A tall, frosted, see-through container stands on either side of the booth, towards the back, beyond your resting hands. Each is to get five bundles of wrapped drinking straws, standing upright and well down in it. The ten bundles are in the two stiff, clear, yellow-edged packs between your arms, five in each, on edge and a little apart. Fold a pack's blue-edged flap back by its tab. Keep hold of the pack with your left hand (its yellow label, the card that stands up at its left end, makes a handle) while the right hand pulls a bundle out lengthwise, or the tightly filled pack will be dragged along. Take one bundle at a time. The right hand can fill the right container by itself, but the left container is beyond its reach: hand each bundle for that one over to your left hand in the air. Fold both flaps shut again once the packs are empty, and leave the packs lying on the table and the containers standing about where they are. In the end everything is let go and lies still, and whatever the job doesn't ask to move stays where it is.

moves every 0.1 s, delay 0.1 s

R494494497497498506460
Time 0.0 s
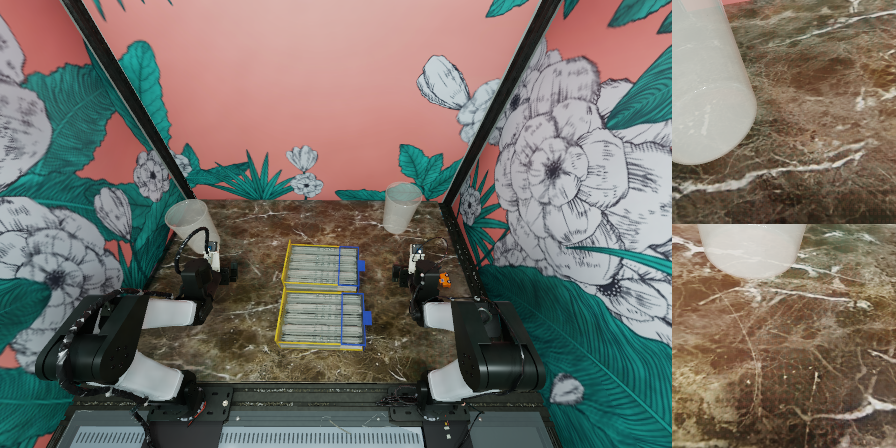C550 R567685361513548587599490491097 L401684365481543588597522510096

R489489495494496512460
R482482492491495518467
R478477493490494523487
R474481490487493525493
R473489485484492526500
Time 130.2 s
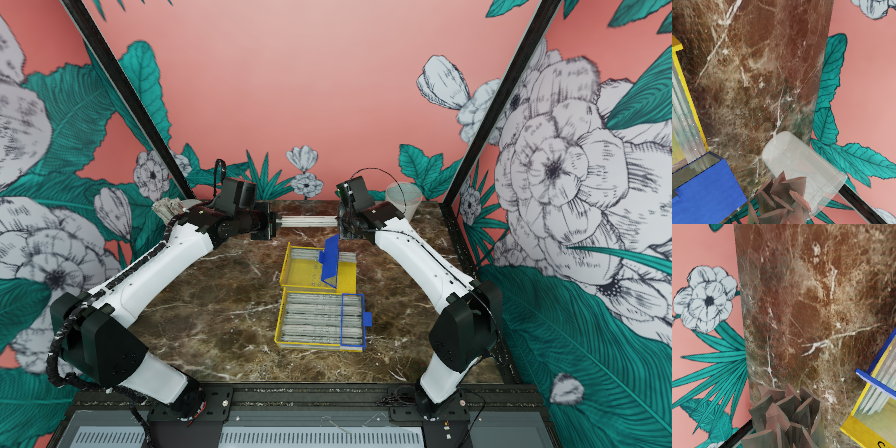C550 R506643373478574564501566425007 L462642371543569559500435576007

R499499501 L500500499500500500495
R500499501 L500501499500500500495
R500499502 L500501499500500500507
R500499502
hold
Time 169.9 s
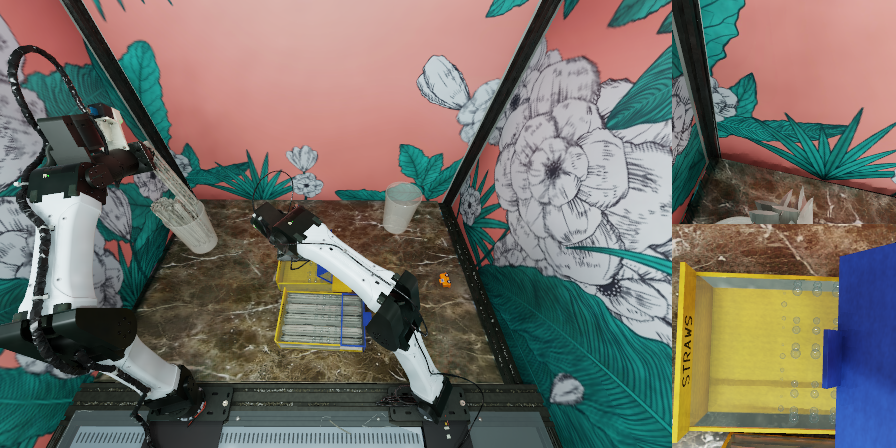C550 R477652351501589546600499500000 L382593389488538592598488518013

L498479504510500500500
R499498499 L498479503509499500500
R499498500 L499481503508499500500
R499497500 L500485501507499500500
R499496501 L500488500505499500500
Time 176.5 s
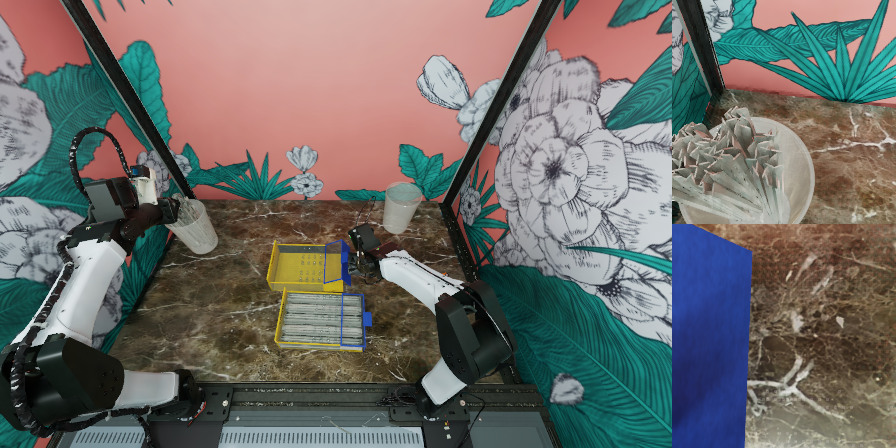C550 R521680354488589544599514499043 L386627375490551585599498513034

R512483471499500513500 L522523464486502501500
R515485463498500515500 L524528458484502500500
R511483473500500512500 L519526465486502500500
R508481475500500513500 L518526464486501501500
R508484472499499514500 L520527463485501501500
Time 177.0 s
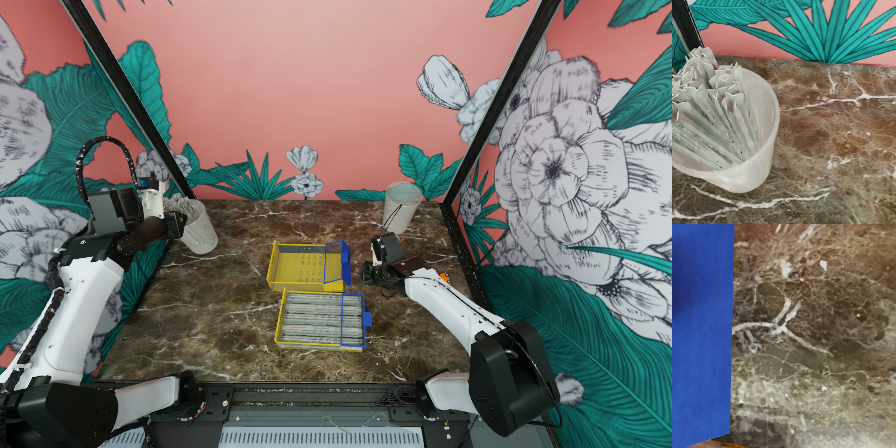C550 R526676344475586544596529498045 L394628363493558581600499509034

R513486464498499515500 L524531456484502500500
R510487471499499512500 L517526464486501500500
R508486471499498513500 L516525463486500500500
R508488468498498514500 L518527462485500501500
R512488461497499516500 L523531456483501501500
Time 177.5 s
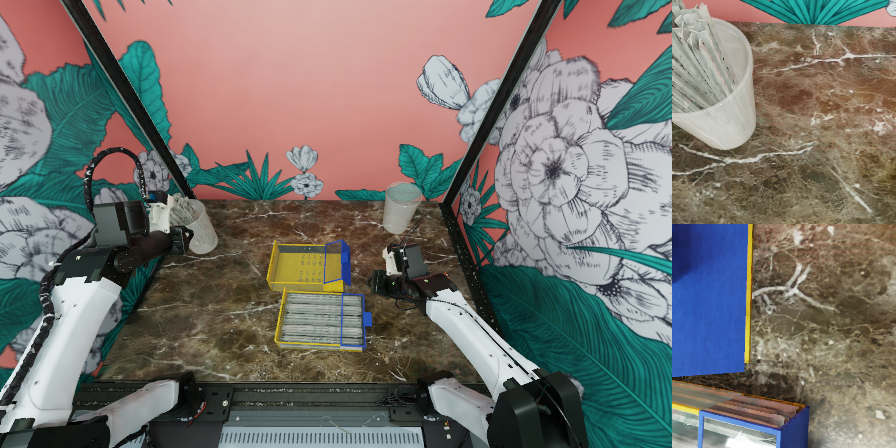C550 R531672333460580544589546498045 L403632351497566575600500504034

R507489468497498512500 L515527463485500501500
R503490469497497513500 L515528464484499501500
R502494468496496514500 L517531464483499501500
R505496462496497516500 L524535459481501501500
R502495469497497513500 L514530466484499502500
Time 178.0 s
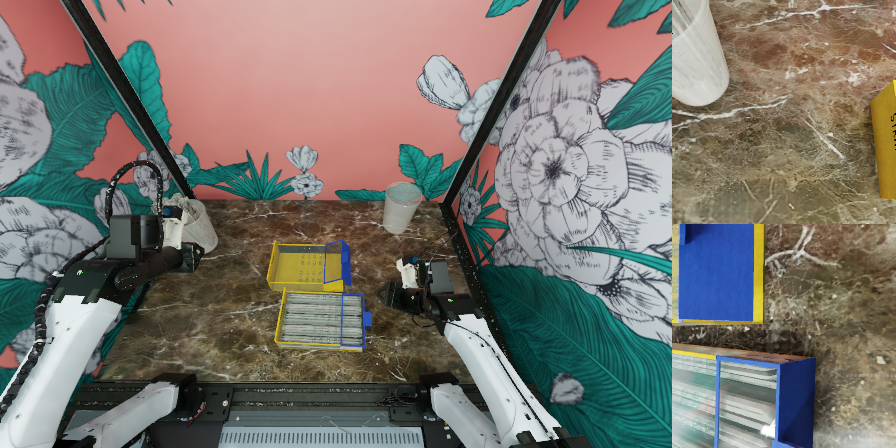C550 R535669323448573544580559496045 L413637339501574567600500499034

R497496471497496513500 L515532471484498502500
R496499472497495515500 L519537475483498502500
R498501470497496516500 L525541475482500502500
R497500474497496513500 L516536480483498503500
R492497477499495512500 L510534484485497504500
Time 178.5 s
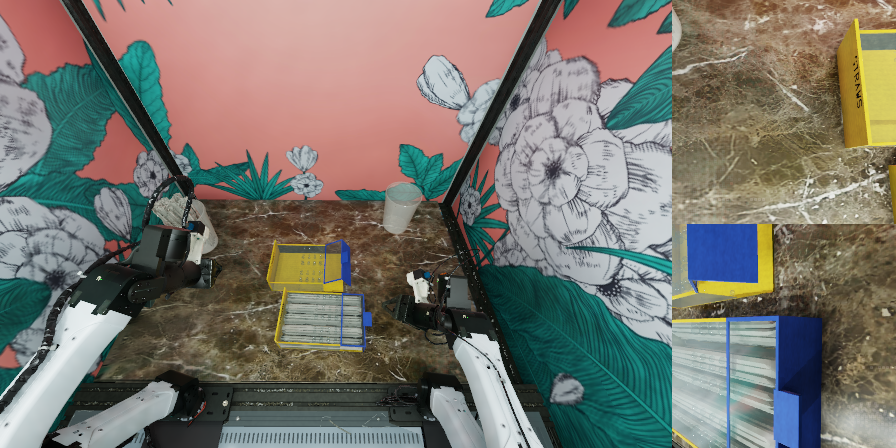C550 R537670315439567543572569495045 L423643332505581558600498495034

R492497479499495512500 L508531487486497504500
R494499480498497511500 L510530487487498505500
R494499482498497510500 L508529488488498505500
R493498484499497509500 L504527488489498505500
R494497485499497509500 L501525488490498505500
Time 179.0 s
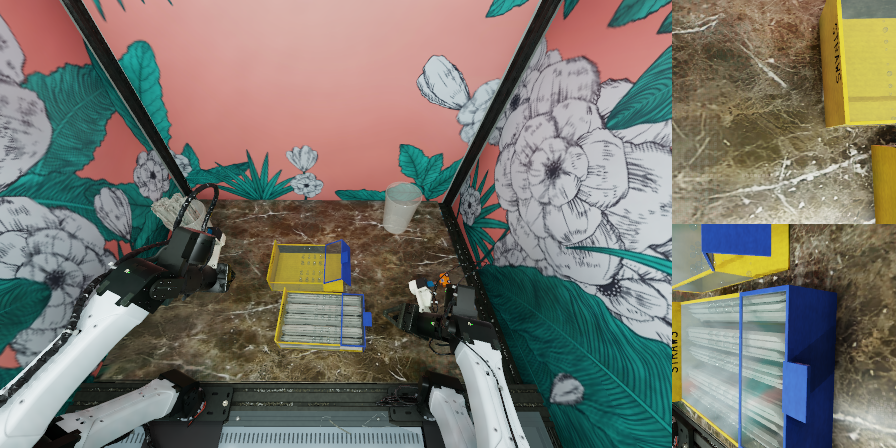C550 R536671310431560541564576497045 L430649330506586551600496494034

R495497487499498508500 L500523489491498506500
R495497487498498507500 L501522489491499506500
R494497487498498507500 L500522490491499506500
R494498487497498508500 L499522490491499506500
R495498489497499507500 L497520490491499506500
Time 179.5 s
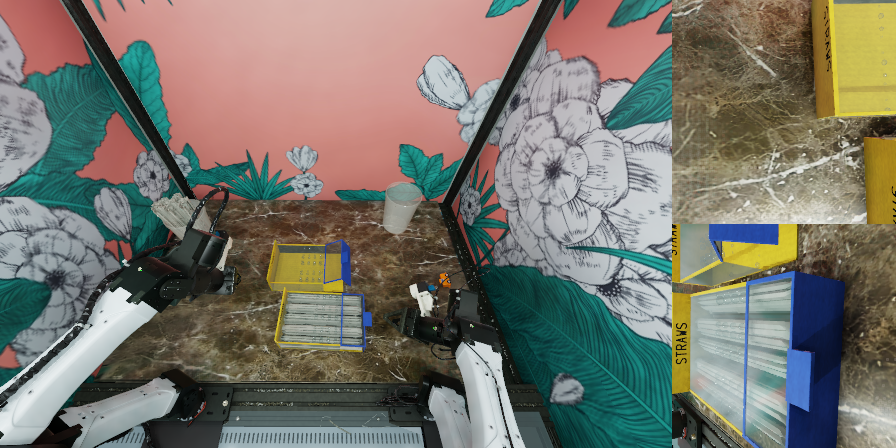C550 R536671308428556541561579498045 L433652329507588548600495495034

R495497490497499506500 L496519490492499506500
R494496492498499505500 L494517491493499506500
R495495492498499505500 L494516490493499506500
R495496493498500505500 L494516491493499506500
R495496493498500505500 L494516491493500506500
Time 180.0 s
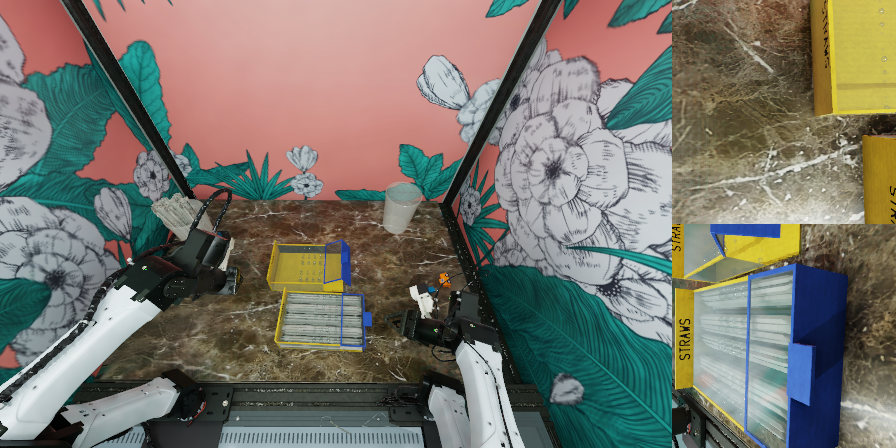C550 R536672307427555540560580498045 L433653329506588547600496495034

R496496494498500504500 L494514491494500506500
R497497496498500502500 L495510493496500505500
R499498497 L496504495498500503500
L498502498
hold
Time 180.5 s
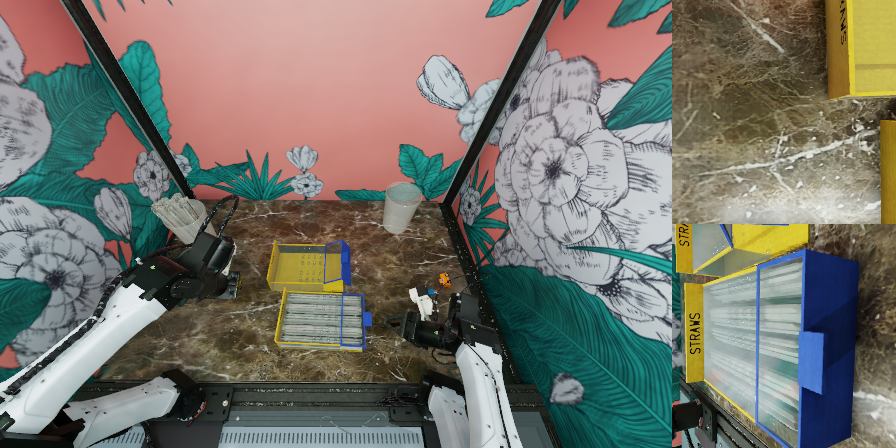C550 R535671305425553539557582496045 L432657327501591542600501495034

R501499502
R501499502
R501499502
R501499502
R501499502
R501499502
R501499502
R498492514502500494494 L504497508501500499500
R495486525503500487494 L507494515503499498500
R492482537503501481488 L511493523503499498500
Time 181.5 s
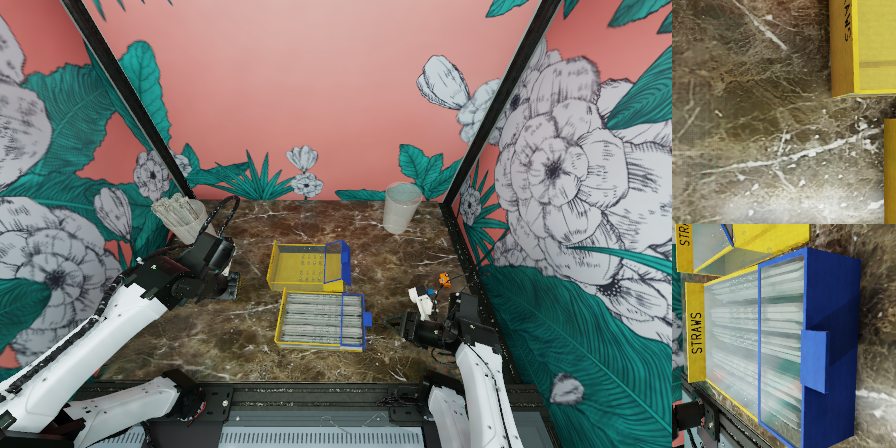C550 R533670306425554538558582498041 L432658327500591541600502495034

R495483546501505477488 L515488531505499497500
R501491542499509480488 L514485530506499497500
R502495544499511478488 L516487534506499497500
R501494544501511476488 L517490537506499497500
R501492538502509479488 L516490534506499497500
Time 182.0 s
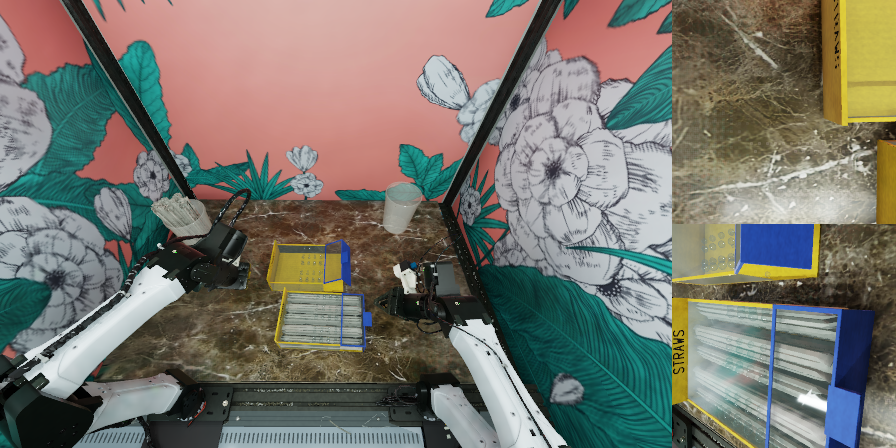C550 R527664319439572532576565499017 L437659336500592539600502496034

R500490543504509477490 L516495537506498497500
R499493544503509474492 L517498540506498497500
R494495547502507471495 L518506542505498498500
R493496547502507470500 L517513540504498498500
R502499535503508476500 L512508530504499498500
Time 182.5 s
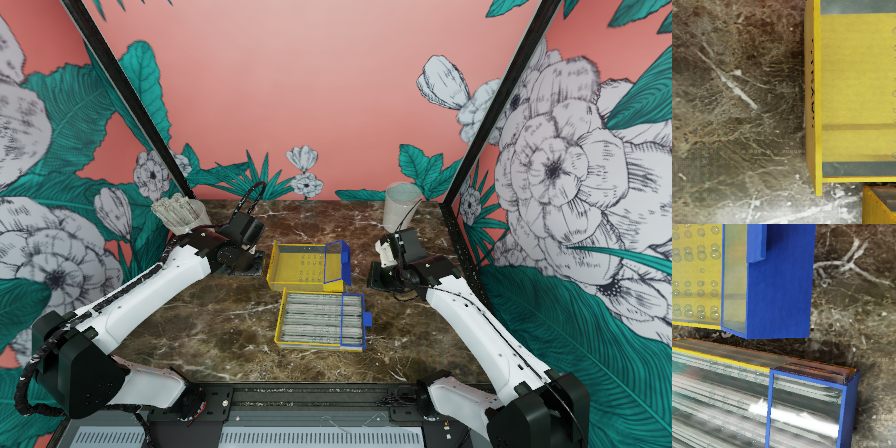C550 R521659335460585534591542501000 L442666347498593537600503497034

R504501531503507476500 L513504531505499497500
R505502527502507477500 L514500533507499497500
R501501528502505478500 L515501534507499497500
R501501525502505481500 L511498526506499497500
R505501519502505483500 L507492518506499497500
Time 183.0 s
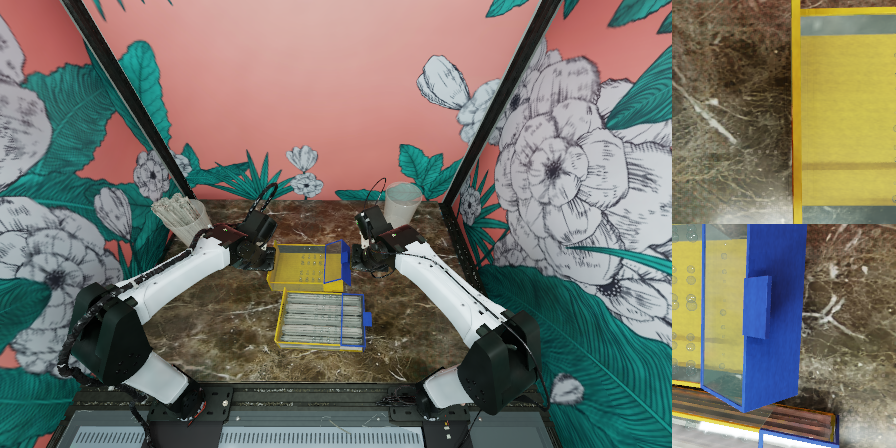C550 R517660345479591535597523500000 L446672353498593537600503497034

R506500516502505485500 L504487514506499497500
R505500514502505486500 L504486513506499497500
R505500512502504488500 L503486512505499498500
R505501511502504489500 L504486511505499498500
R505500511502504489500 L503488510504499498500
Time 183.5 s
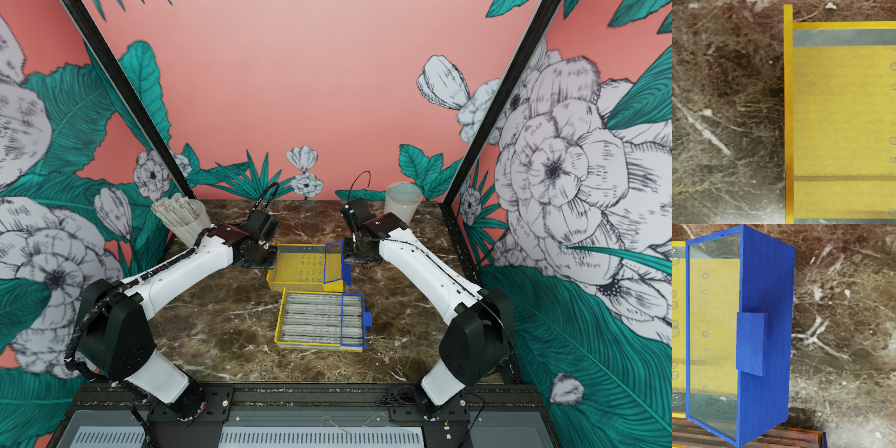C550 R516660351491593535599510499000 L447671356499592539600502498034

R504500511502504489500 L501494505
R503500510502503490500 L500499502
R505501506502503492500
R507501504502504493500
R507500504503504494500
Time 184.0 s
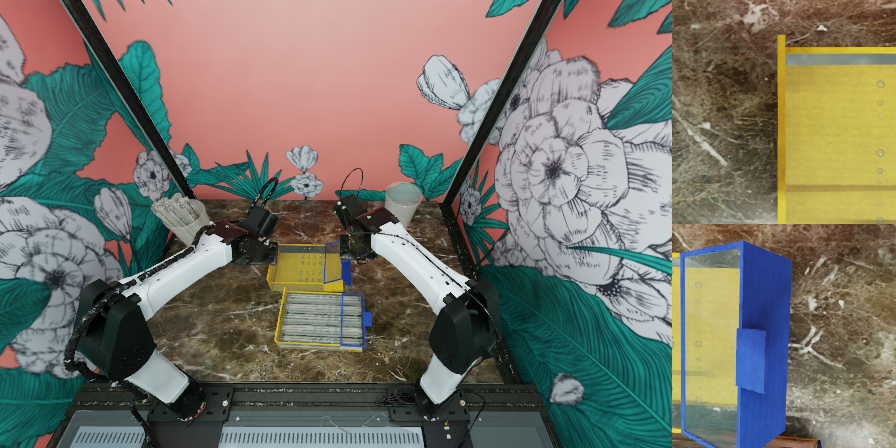C550 R515660353496594534600505499000 L448670357500591541600501498034

R506500504503503495500
R506500504503503495500
R505500504503503495500
R505500504502503496500
R503501503501502497500
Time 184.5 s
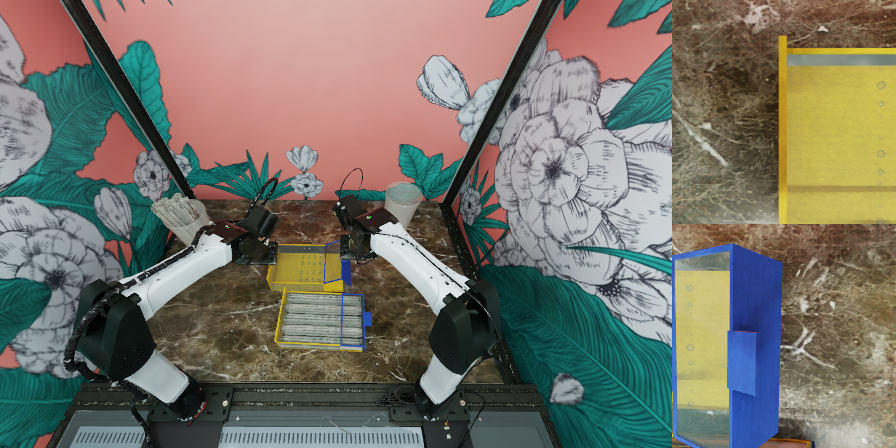C550 R516659353499593536600502498000 L447670357500591541600501499034

R503501502
hold
hold
hold
hold
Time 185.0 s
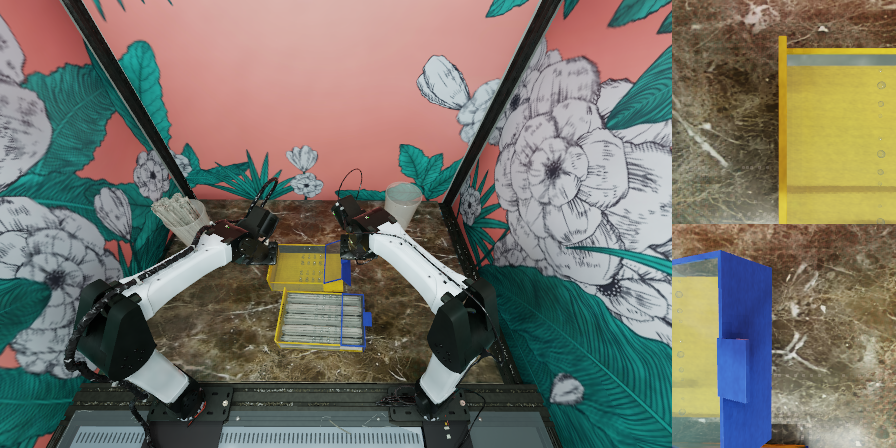C550 R517660354502593536600500496000 L447670357500591541600501499034

hold
L499512503500501501500
L498525507499501501500
L498532512
L498536512499500501500
L499530509
L500523506
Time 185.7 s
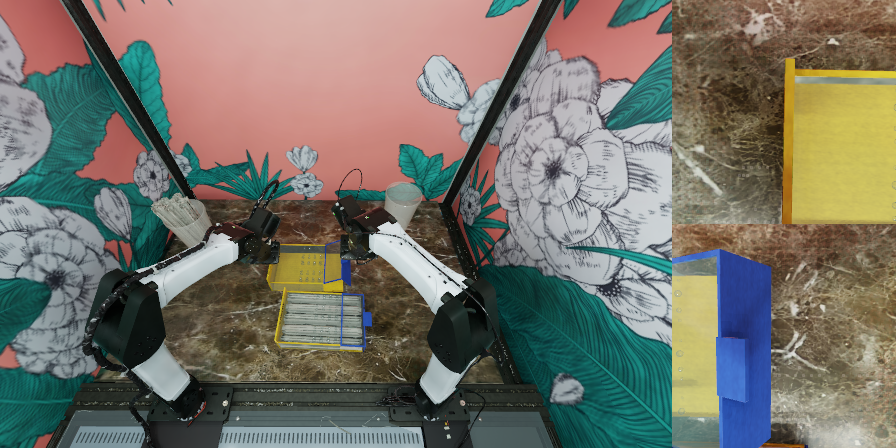C550 R517660354502593536600500496000 L447677362499591541600501501034

L500515502
L499511498
L499510494498503501495
L499511492497503501495
L498511492497503501490
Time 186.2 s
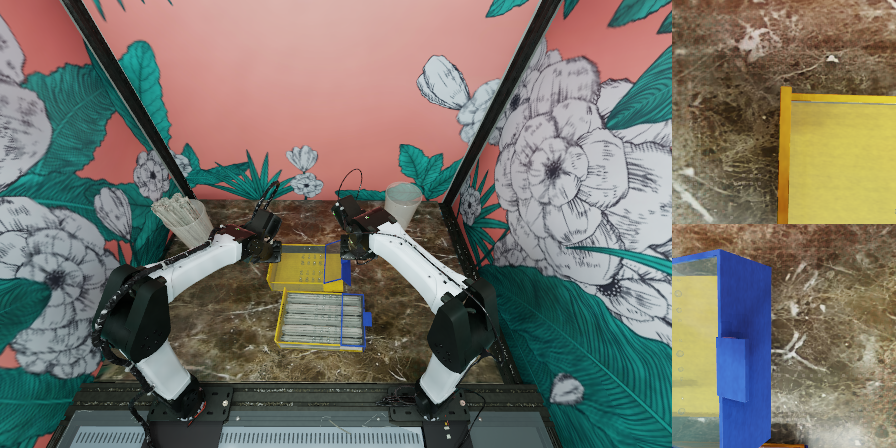C550 R517660354502593536600500496000 L448679365500590544600500501032

L498511491497502501490
L499509492497502501490
L500504496498502500490
L502500498499501500490
L501500499500501499492
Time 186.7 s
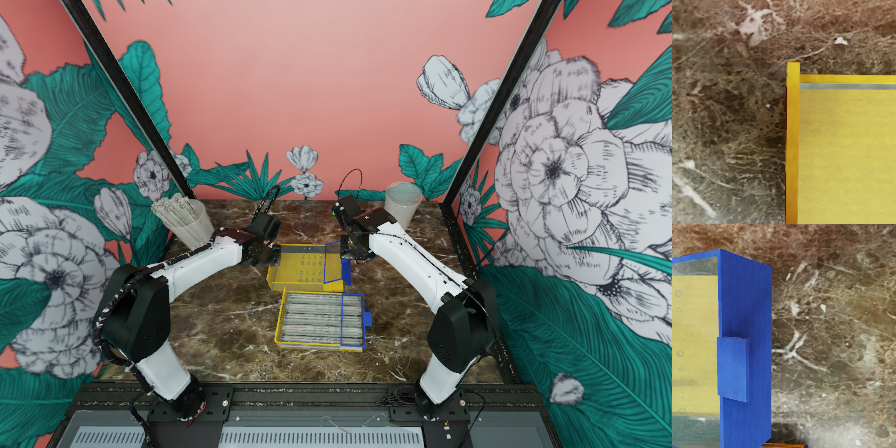C550 R517660354501593536600500496000 L447682363499591542600501499012

L501500499500500500494
L499500499500500500495
L498500499500499501495
L498500499500499501495
L498500499
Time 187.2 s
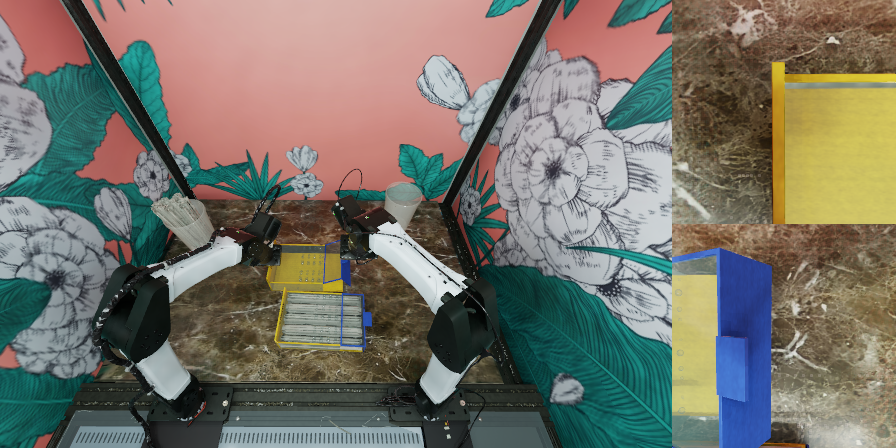C550 R517660354501593536600500496000 L447682363501591542600500498005

L498500499500499501505
L498499499
L504497499
L510495499
L516495500
L520495502500500501500
L521495504
L520497504500502500500
L517498504
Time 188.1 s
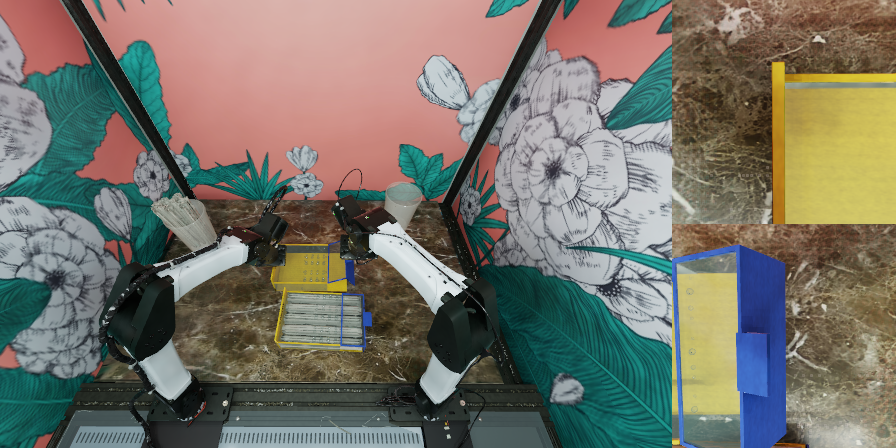C550 R517660354501593536600500496000 L451682363499591541600502500005

L517499504500502499500
L516499504
L516499503
L518498503500503500500
L518498503500503500500
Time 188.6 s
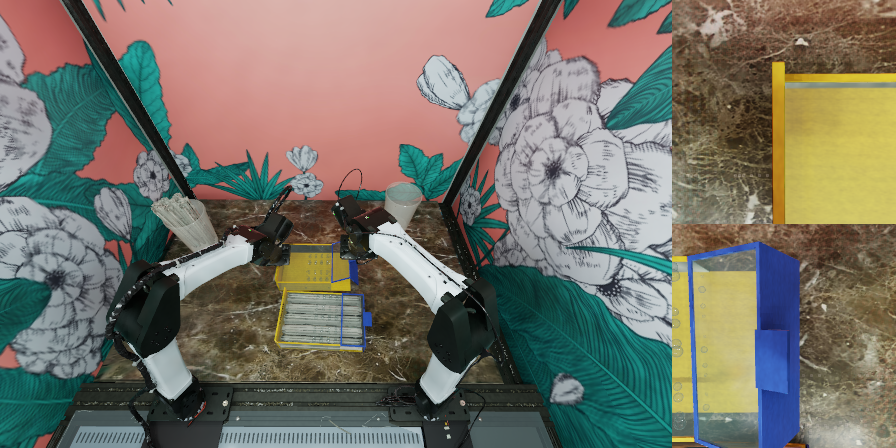C550 R517660354501593536600500496000 L454682364499591541600501500005

L516498503500503500500
L512498502
L509498502
L509499502
L509498502
L509498502
